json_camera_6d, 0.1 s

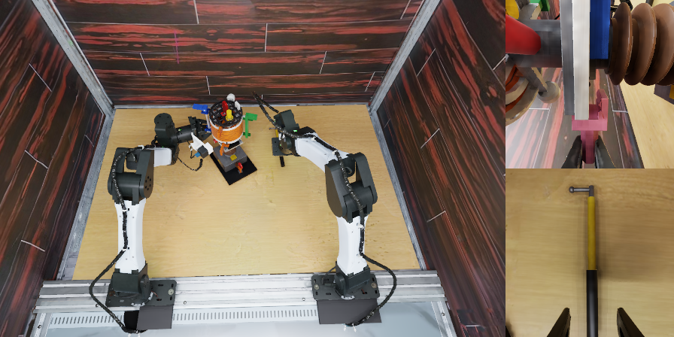R 112 -76 1060, -7 3 100, 99 -7 7, 40. L -135 -156 1022, 94 -29 19, -2 51 86, 13. Camera 936, 1 -50 -86
{"right": {"position": [0.112, -0.076, 1.060], "rotation": [-0.076, -0.997, 0.028, 0.995, -0.073, 0.072], "gripper": 0.040}, "left": {"position": [-0.135, -0.156, 1.022], "rotation": [0.345, 0.810, -0.474, -0.022, 0.512, 0.859], "gripper": 0.013}}

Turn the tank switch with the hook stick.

{"right": {"position": [0.112, -0.076, 1.060], "rotation": [-0.075, -0.997, 0.026, 0.995, -0.073, 0.072], "gripper": 0.040}, "left": {"position": [-0.134, -0.157, 1.015], "rotation": [0.325, 0.823, -0.466, -0.021, 0.499, 0.866], "gripper": 0.000}}
